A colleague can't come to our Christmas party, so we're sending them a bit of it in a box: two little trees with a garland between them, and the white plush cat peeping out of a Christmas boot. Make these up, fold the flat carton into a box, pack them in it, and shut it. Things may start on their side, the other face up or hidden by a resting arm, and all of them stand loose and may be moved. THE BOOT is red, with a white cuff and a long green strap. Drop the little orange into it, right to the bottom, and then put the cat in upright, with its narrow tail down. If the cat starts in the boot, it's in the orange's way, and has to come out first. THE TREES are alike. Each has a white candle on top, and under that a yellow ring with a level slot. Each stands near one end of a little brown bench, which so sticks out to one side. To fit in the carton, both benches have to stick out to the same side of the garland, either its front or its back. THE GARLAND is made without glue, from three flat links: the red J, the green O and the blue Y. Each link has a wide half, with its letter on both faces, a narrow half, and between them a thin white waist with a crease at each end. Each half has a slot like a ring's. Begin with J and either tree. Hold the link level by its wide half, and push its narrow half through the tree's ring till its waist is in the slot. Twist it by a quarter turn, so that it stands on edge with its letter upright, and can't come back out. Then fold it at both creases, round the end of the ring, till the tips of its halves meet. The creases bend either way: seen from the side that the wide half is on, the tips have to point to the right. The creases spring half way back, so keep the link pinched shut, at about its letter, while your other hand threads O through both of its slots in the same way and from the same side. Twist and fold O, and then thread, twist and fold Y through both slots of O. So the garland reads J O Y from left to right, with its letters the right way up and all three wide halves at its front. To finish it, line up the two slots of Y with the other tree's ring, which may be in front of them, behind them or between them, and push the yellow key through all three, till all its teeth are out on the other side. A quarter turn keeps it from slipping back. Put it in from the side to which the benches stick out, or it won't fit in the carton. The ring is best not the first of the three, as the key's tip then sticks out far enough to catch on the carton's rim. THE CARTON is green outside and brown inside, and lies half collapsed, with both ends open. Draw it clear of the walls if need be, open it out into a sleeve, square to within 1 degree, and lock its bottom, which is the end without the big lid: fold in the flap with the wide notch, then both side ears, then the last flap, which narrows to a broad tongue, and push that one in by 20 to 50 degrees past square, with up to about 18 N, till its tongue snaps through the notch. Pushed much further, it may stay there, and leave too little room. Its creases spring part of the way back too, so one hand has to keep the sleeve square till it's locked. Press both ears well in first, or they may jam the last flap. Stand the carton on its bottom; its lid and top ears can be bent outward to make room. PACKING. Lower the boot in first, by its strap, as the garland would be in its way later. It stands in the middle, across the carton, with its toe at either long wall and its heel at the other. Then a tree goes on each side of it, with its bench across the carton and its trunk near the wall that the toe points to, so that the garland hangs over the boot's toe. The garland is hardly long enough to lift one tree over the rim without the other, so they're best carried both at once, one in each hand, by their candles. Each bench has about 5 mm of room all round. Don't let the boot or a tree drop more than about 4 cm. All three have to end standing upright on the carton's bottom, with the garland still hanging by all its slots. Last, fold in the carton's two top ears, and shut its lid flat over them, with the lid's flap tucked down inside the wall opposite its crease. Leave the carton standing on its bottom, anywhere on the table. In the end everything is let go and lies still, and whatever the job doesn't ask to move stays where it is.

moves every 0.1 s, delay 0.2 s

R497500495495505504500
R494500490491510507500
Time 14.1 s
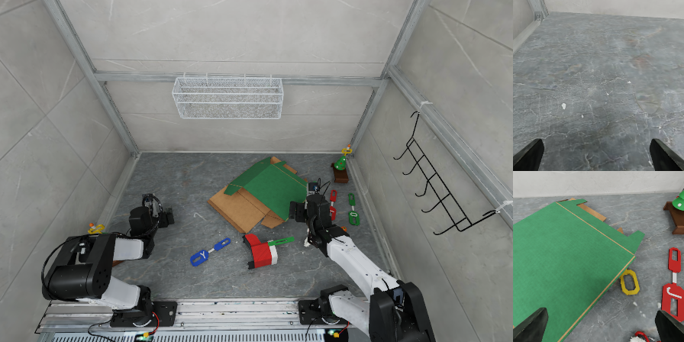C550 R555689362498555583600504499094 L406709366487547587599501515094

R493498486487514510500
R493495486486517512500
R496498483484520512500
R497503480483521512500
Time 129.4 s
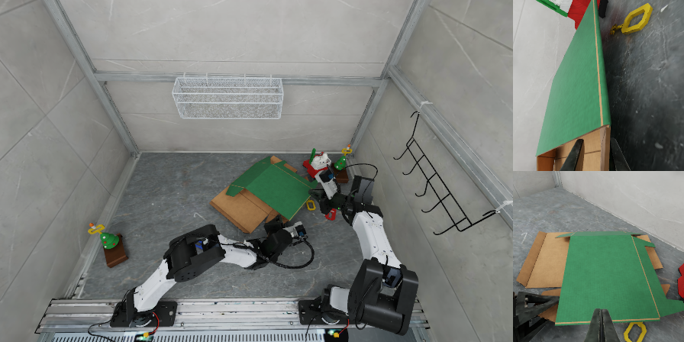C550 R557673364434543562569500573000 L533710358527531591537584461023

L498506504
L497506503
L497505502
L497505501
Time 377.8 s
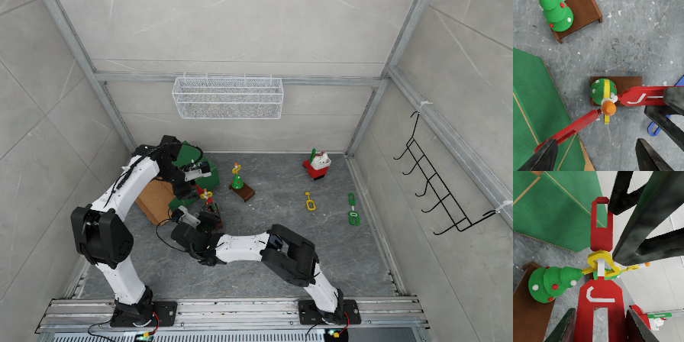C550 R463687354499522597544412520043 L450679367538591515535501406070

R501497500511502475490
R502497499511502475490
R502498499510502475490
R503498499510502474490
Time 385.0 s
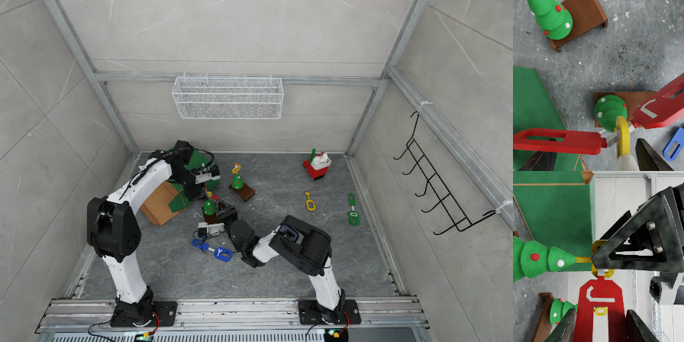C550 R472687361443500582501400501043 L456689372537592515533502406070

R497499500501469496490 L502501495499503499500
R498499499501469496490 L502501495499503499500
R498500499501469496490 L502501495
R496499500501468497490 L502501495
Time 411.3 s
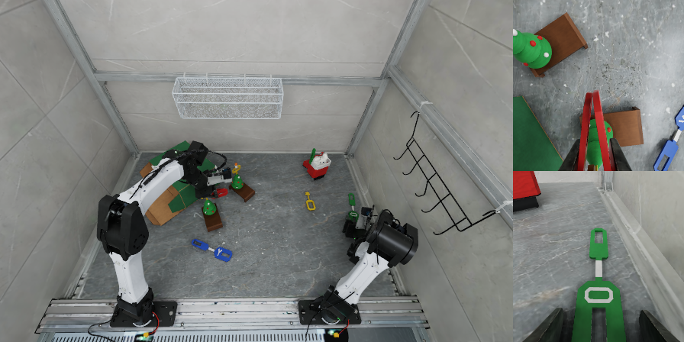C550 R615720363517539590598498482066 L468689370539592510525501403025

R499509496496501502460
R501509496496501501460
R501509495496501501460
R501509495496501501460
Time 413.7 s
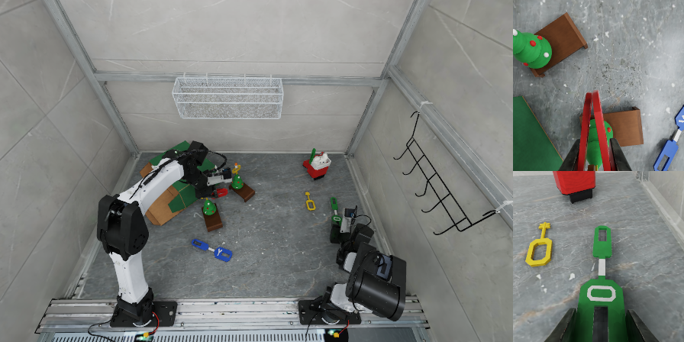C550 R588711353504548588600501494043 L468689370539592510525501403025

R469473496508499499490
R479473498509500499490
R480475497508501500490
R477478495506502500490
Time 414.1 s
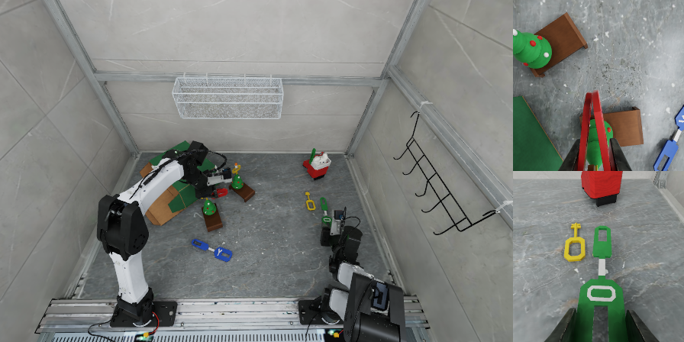C550 R577708350499546589600500501043 L468689370539592510525501403025

R468475494507500500490
R478476497507502500490
R482479496506504501490
R479480495505504502490
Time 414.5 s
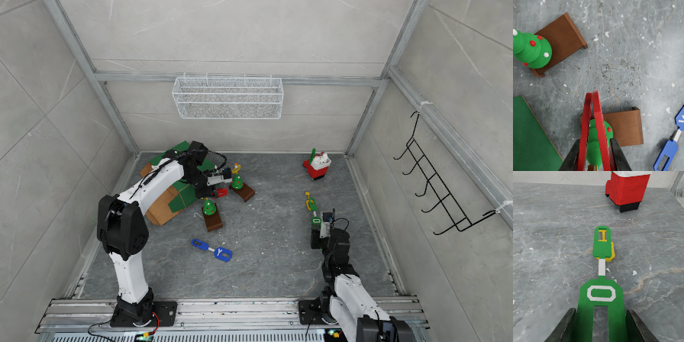C550 R565704346493543590600499508043 L468689370539592510525501403025

R470477494506503502490
R480473498508504503490
R482470500509506503490
R480465502510507504490
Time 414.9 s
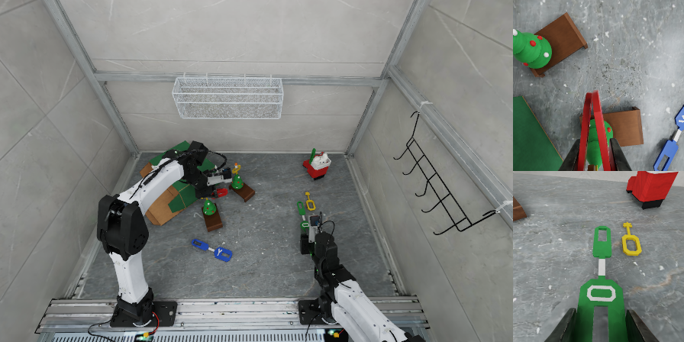C550 R554706341488547588599497515043 L468689370539592510525501403025

R467459501511504506490
R476458505512506507490
R477458505512507509490
R474459504512507509490
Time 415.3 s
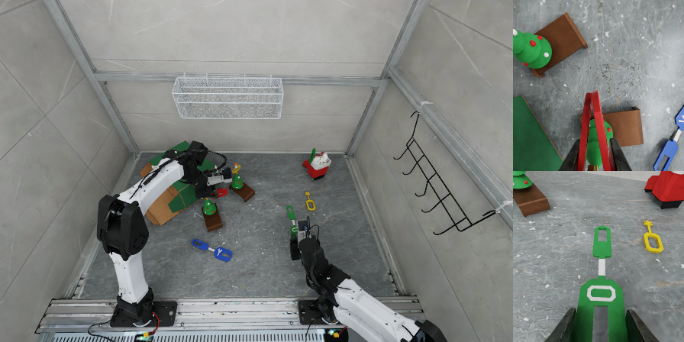C550 R544705337486548587598494519043 L468689370539592510525501403025

R463458501511504510490
R470459505511505511490
R471459505511506512490
R468460502510506512490
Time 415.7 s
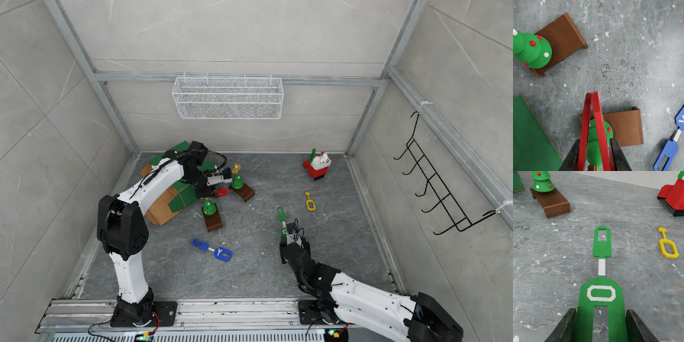C550 R534703333485548586597491522043 L468689370539592510525501403025

R458458499510503513490
R465460502509504514490
R467462502508505514490
R464464500507504513490
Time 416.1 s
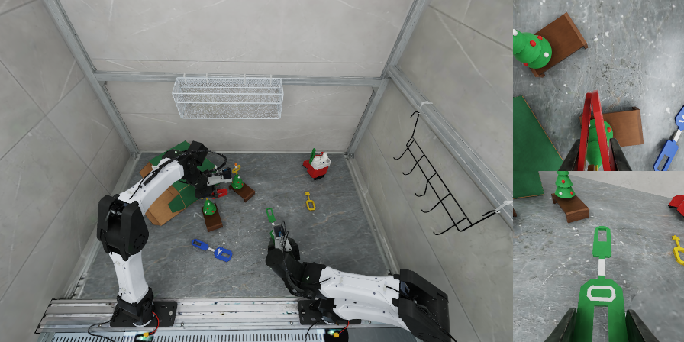C550 R523699330483545587596490524043 L468689370539592510525501403025

R455463497507502513490
R464465500506503513490
R465466500506503513490
R463467498506502513490
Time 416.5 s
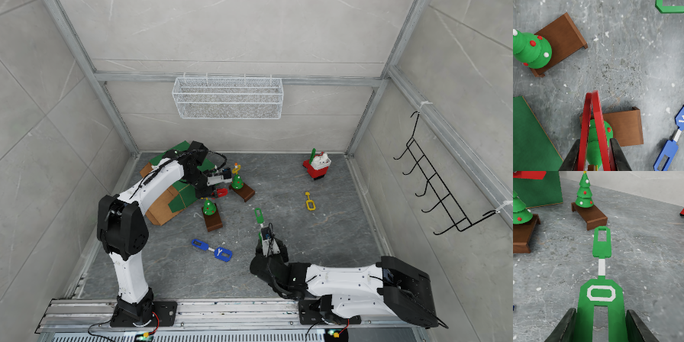C550 R513696327480544587596490527043 L468689370539592510525501403025

R454466495506501512490
R462468497505502512490
R462467499505502512490
R463468499504502512490
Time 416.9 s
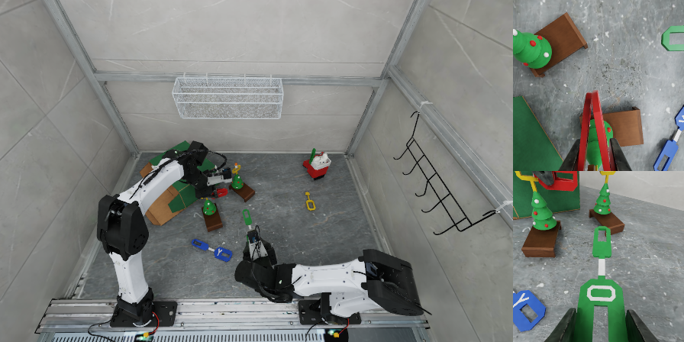C550 R502693324476543587595490531043 L468689370539592510525501403025

R460469498504501511490
R471471500504502512490
R478472509504503512490
R482474516504503511490
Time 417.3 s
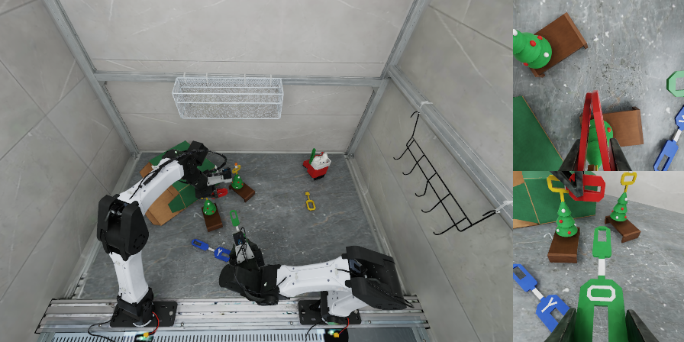C550 R492691321473542587594491533043 L468689370539592510525501403025

R479473520504503511490
R479472517503502512490
R480472516503502513490
R481473515502501513490
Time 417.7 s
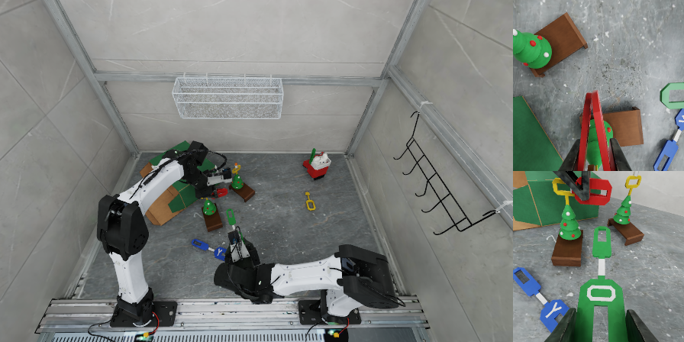C550 R490691324475541588594489532043 L468689370539592510525501403025

R483475516502501513490
R483475517502501512490
R482474516503501513490
R482474516503500513490
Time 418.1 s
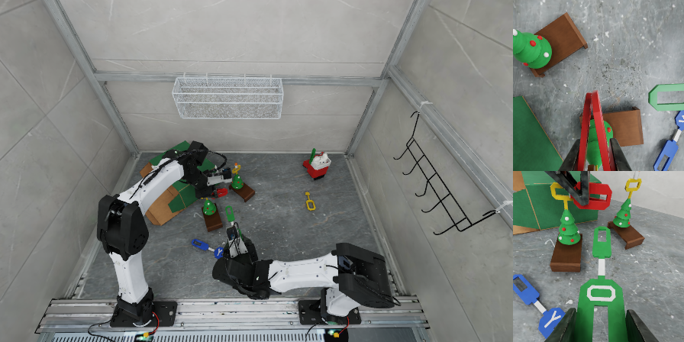C550 R489691327475541588594489531043 L468689370539592510525501403025

R483474514503500513490
R484473511503500513490
R485474509503501513490
R485475508502501512490
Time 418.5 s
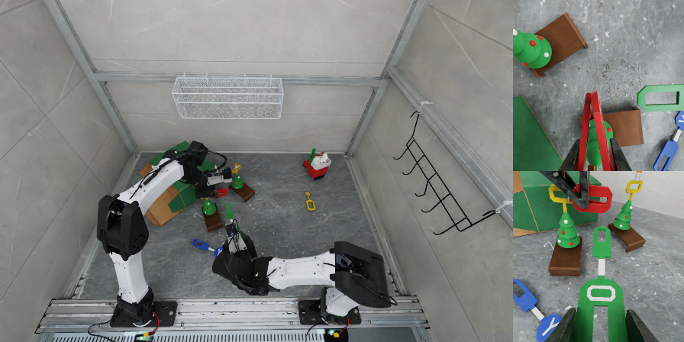C550 R488690329475541588594490532043 L468689370539592510525501403025

R486475508502501512490
R486475508502501513490
R487475508503501512490
R488475508503501512490
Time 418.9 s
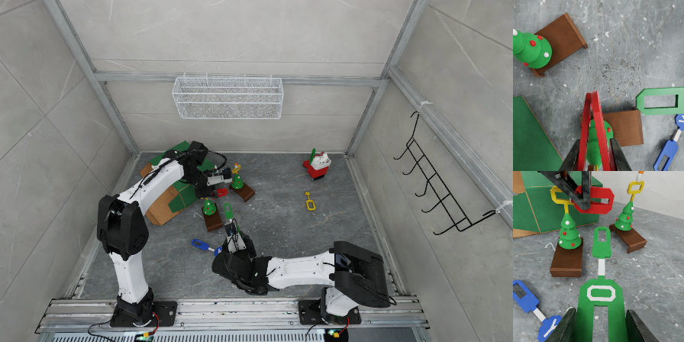C550 R488690329474541587594490532043 L468689370539592510525501403025

R488475508503501512490
R488475508503502512490
R488476508502502512490
R488476508502502512490
R488475508503502512490
R488476508503502512490
R488476508503502512490
R488476508503502512490
R488475508503502512490
R488475508503502512490
R489477507502501512490
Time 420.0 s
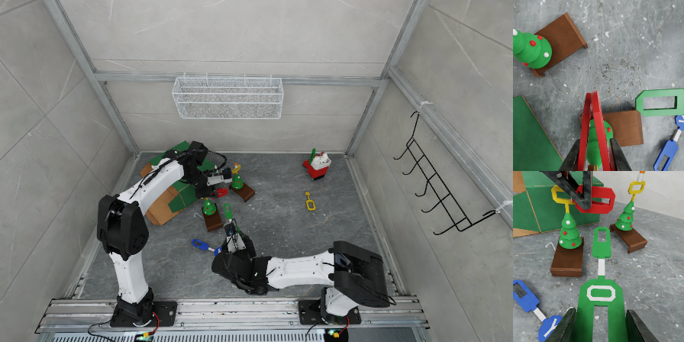C550 R487690329474541588594490532043 L468689370539592510525501403025

R492480507502501510490
R492481506502501510490
R492481506502501510490
R492481505502501510490
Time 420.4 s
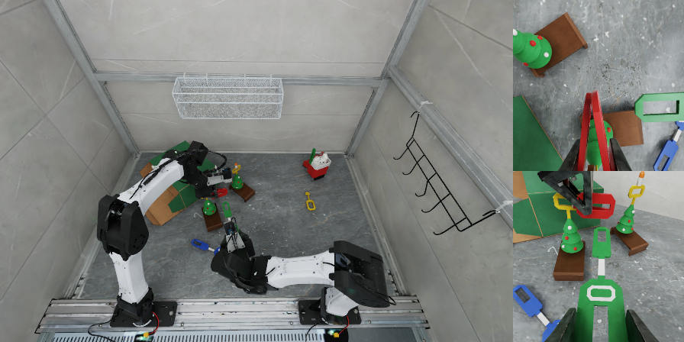C550 R487689330474540588594492532043 L468689370539592510525501403025

R492482505502501509490
R492482505502501509490
R492482505502501509490
R491481509501501509490
R491481512501501509490
R490482513500501508490
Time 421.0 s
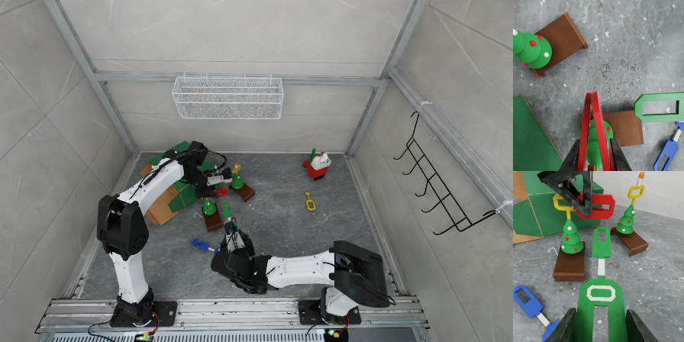C550 R486688330474540588595493531043 L468689370539592510525501403025

R491486512500500507490
R490488511499500506490
R491490511499500504490
R491490509500500504490
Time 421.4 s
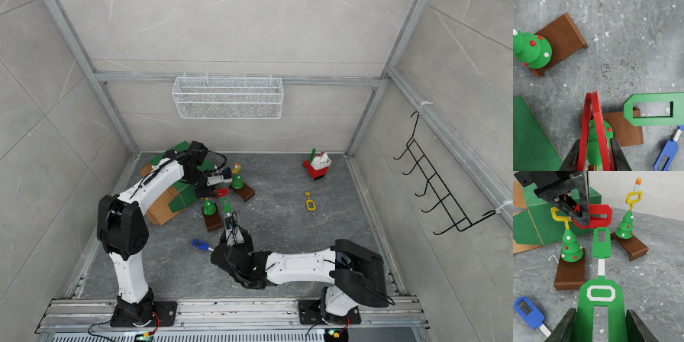C550 R486686333474540588595496530043 L468689370539592510525501403025

R493491506500499504490
R495493503500499503490
R495493503500499503490
R496493503501500503490
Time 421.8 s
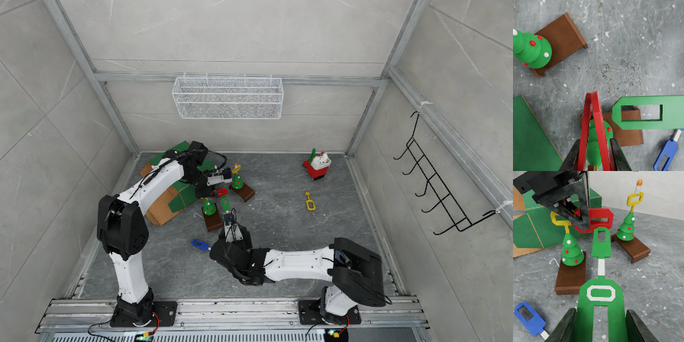C550 R485686335473540588595497530043 L468689370539592510525501403025

R496493503501500503490
R496492503501500503490
R496492503501500503490
R496493503501500503490
R496492503501500503490
R496492503501500503490
R496492503501500503490
R496492503501500503490
R496492503501500503490
R496493503501500504490
R497494503500500503490
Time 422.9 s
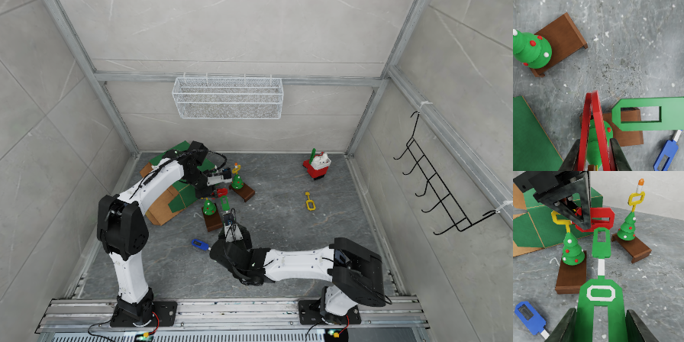C550 R484685335473540588595497531043 L468689370539592510525501403025

R497496501
R498496501
R498497500
R499498500
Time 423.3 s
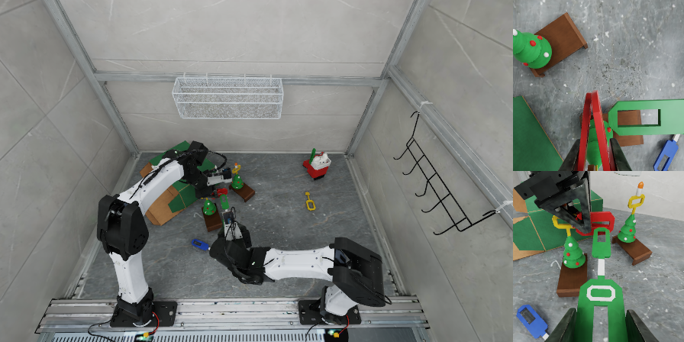C550 R484684335473540588595498531043 L468689370539592510525501403025

R499498500
hold
R499498500
hold
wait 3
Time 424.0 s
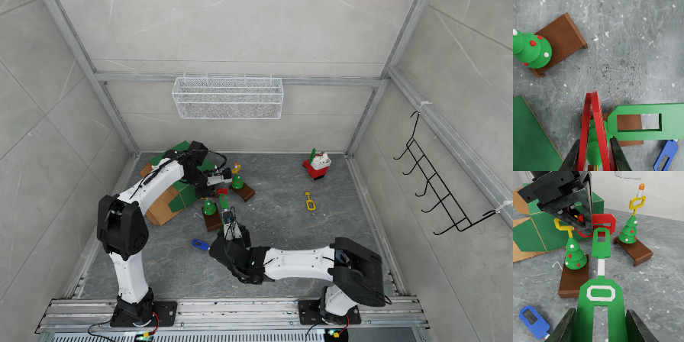C550 R483684335472539587595499531043 L468689370539592510525501403025

R500499500501501501490
R499498500
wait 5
R500500502
R500500504
R500499505
R499498505
R499497506
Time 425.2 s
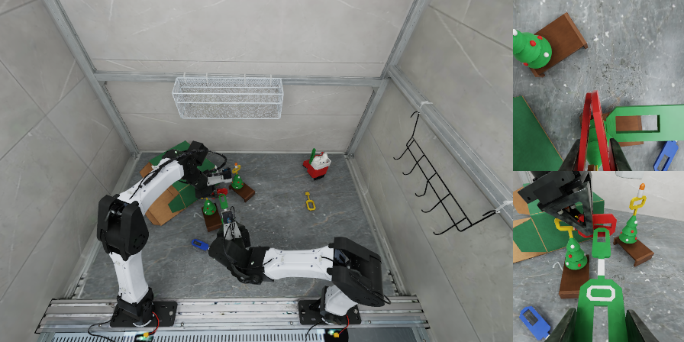C550 R483684336472539588595499531043 L468689370539592510525501403025

R499498506
R498499505
R498500504
R498499504
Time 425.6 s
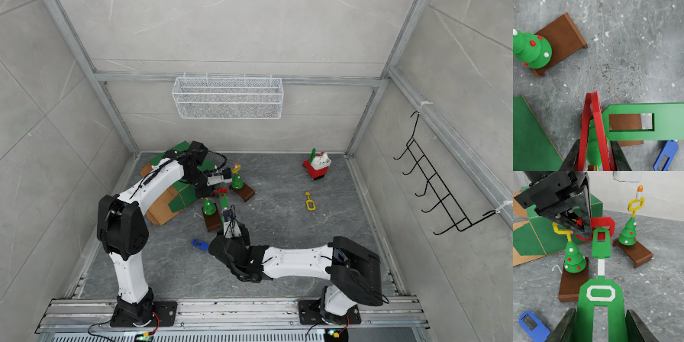C550 R483684337473539588596500529043 L468689370539592510525501403025

R498499505
R497499505
R497500505
R496500504
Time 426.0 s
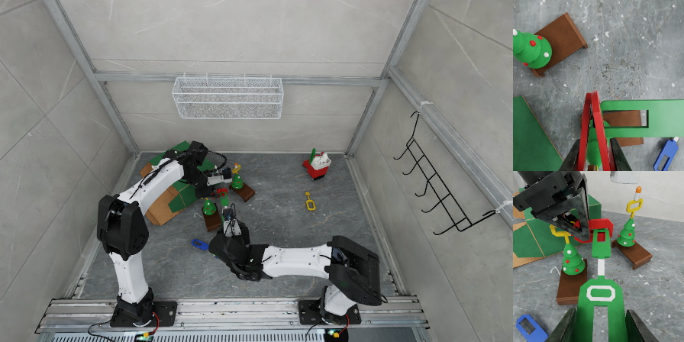C550 R483683339474538589596500528043 L468689370539592510525501403025

R497501505
R497500505
R497500505
R497500505
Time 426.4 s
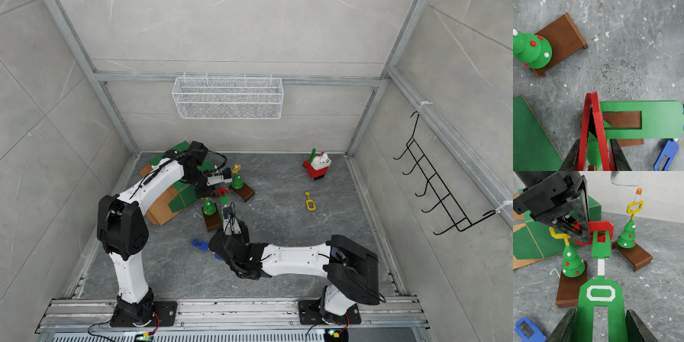C550 R482683340473538588596500529043 L468689370539592510525501403025

R497500505
R498501504
R498500503
R498501502
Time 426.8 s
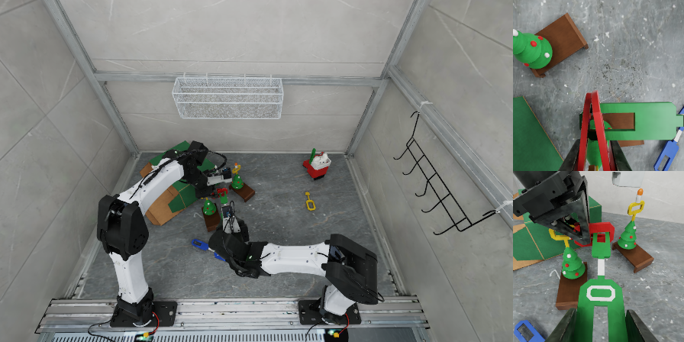C550 R482683341473538588596500529043 L468689370539591511525501403025

R498501501
R499501501
hold
hold
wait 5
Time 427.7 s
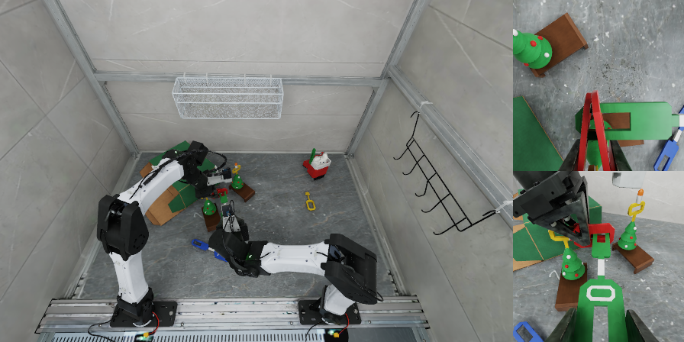C550 R482683341473538588596500529043 L468689370539592510525501403025

hold
hold
hold
R498501507
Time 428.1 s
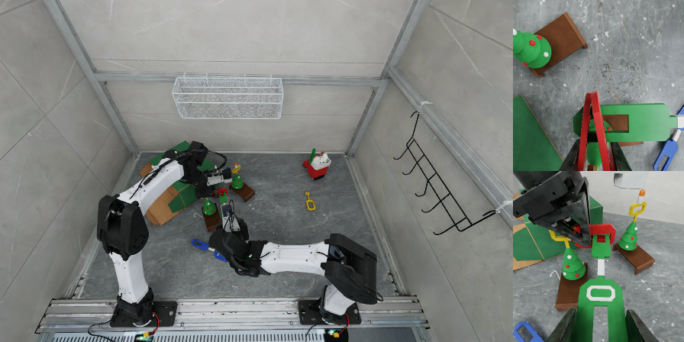C550 R482683341472538588595500530043 L468689370539592510525500403025

R496501513
R495500519
R492498521
R492497521
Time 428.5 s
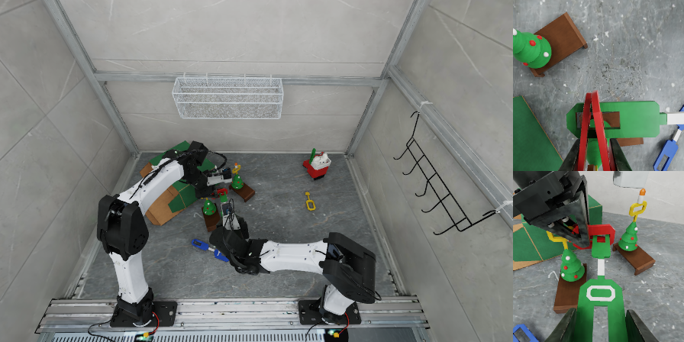C550 R481684344473539588595499530043 L468689370539592510525500403025

R492497521
R493498520
R493498518
R494497515
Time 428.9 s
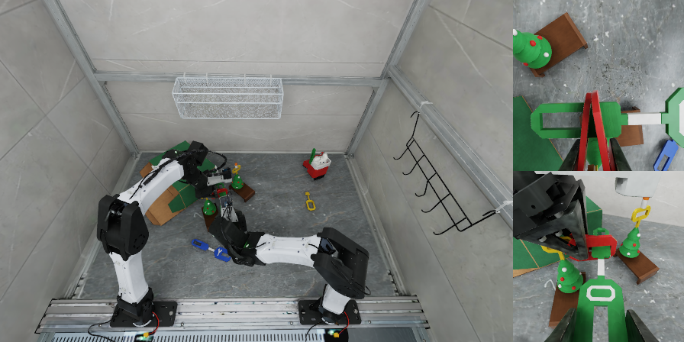C550 R479684351473539588595500530043 L468689370539592510525501403025

R496497510
R496498508500499500490
R496498508
R495498509
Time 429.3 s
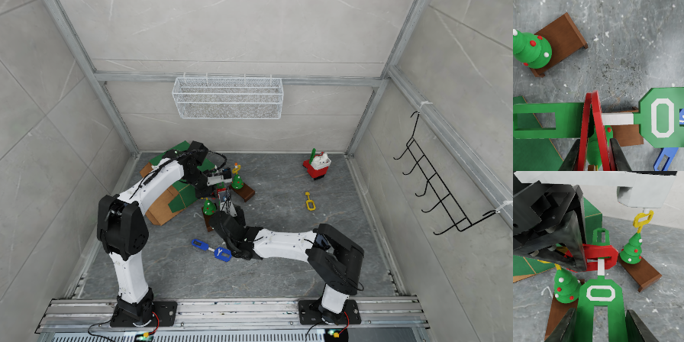C550 R478684354473539588595499530043 L468689370539592510525501403025

R495499510
R495499508
R496499506
R496498503
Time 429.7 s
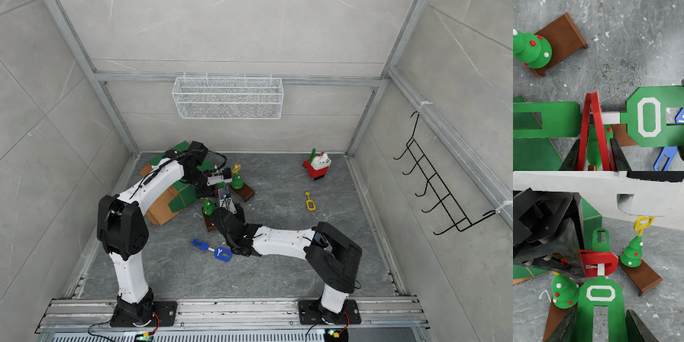C550 R478684357473540588595499530043 L468689370539592510525501403025

R496497501
R496497501
R497498501
R497498501
R497498501
R497498501
R497498501
R497498501
R497498501
R498499501
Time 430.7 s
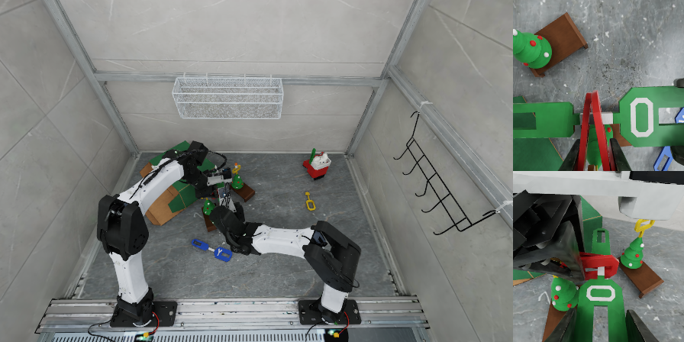C550 R477684358472540588595499531043 L468689370539592510525501403025

hold
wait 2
R499501500503500492490
R499501500505501485490
R500500500508501478490
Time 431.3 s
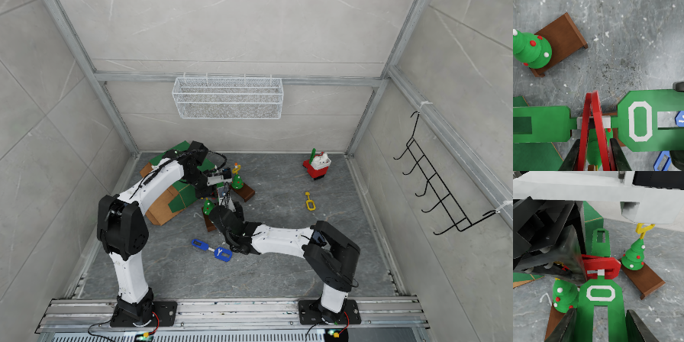C550 R477684358472539588595499531043 L468689370539592510525501403025

R502500498509502474490
R503500497509502471490 L502500499
R503501497509502470490 L502500499
R504501497508501470490 L502500499
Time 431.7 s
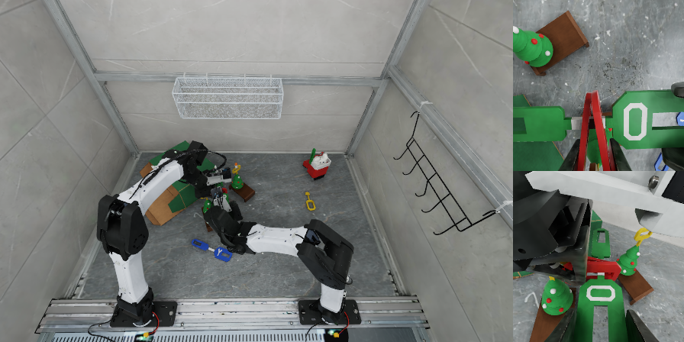C550 R476684359480537591593477529043 L467689370538592511525501403025

R504502497508501469490 L502500499
R505502497508501469490 L502500499
R505501496508502469490 L503500499
R506501496508502469490 L502500499
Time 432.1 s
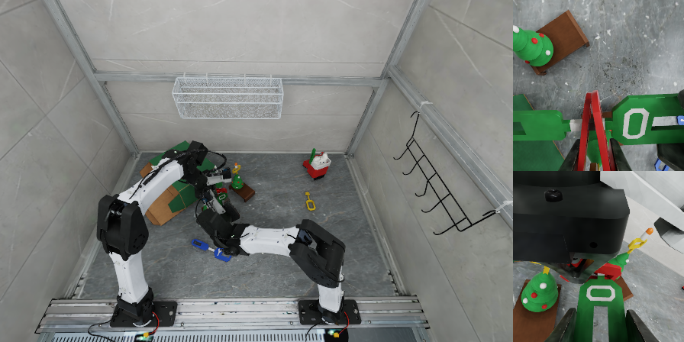C550 R475684359489533594583451527043 L467689370538592511525501403025

R506499497509503469490
R506498498509503470490
R505498498509503470490
R505498498509503470490
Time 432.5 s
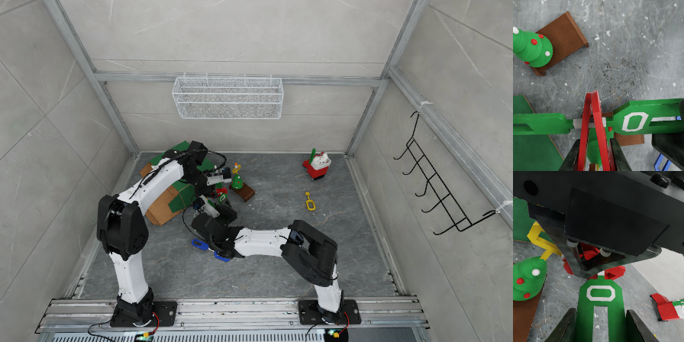C550 R475685359498527596563426522043 L467689370539592511525501403025

R505498497509503470490
R505498497509502470490
R505499497509502470490
R506500496509502470490
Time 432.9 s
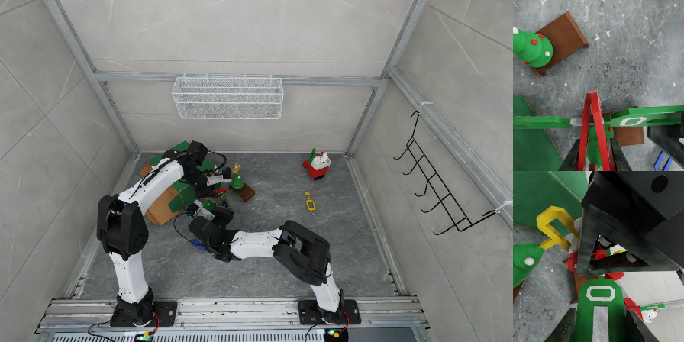C550 R475685359504520598544411516043 L467689370539592511525501403025

R507502495509503470490
R507503494509503470490
R506501494509502470490
R506499494506502479490
